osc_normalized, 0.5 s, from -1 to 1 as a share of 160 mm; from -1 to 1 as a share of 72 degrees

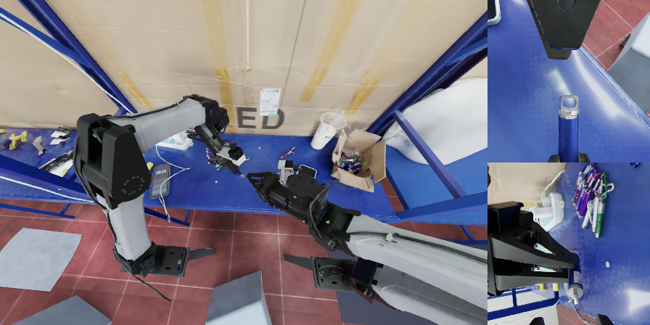R 245 -4 138, 59 73 -35, -15 -33 -93, 34. L 289 61 114, -45 -54 -71, -78 62 2, 12. Camera 56 1 550, 52 6 -85, 6 -100 -3

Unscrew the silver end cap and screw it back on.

[0.073, 0.110, -0.080, -0.031, -0.026, 0.018, 0.27, 0.000, 0.000, 0.000, 0.000, 0.000, 0.000, 1.00]
